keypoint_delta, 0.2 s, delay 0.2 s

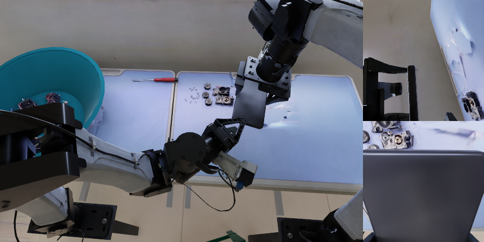R 163 475 325, -15 99 -2, 95 14 -29, 77. L 116 486 244, 77 17 62, -20 98 -1, 45. Camera 618, -3 88 48, 100 4 0

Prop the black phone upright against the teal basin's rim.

R500500500539506488461495512 L517494512504491500499499499
